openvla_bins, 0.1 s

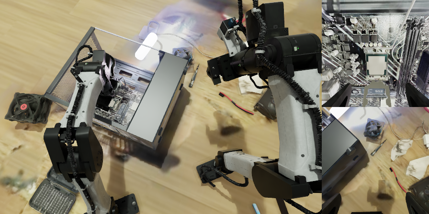R 189 -120 559, -16 -11 98, 93 -34 11, 94. L -211 -31 775, -7 31 95, 38 -87 31, 80. Camera 803, 0 -34 -94

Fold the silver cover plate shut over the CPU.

128 128 128 128 128 128 255 132 129 127 128 128 128 218
